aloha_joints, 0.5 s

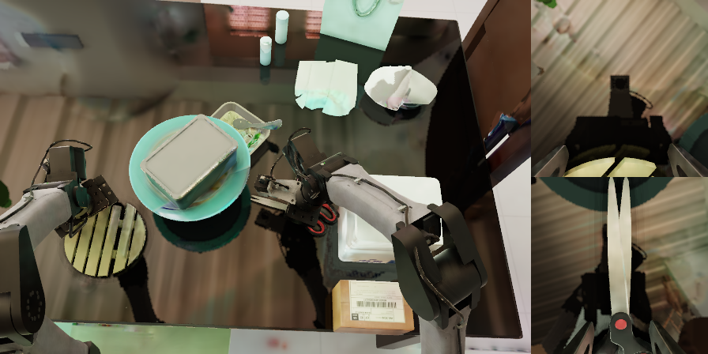R joints 32 121 86 -43 -4 -42, 365 -66 16, 12 16 -98, 96 -28 7, 51. L joints 10 102 54 -22 -11 -29, 351 412 15, 29 26 -92, 65 -76 0, 91. Camera 7 13 903, 44 0 -90, 3 -100 2
[0.180, 1.772, 0.939, -0.377, -0.186, -0.505, 0.99, 0.557, 2.119, 1.505, -0.757, -0.064, -0.738, 0.55]

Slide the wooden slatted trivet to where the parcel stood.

[0.046, 1.567, 0.773, -0.568, -0.229, -0.852, 1.00, 0.556, 2.119, 1.503, -0.752, -0.075, -0.738, 0.54]
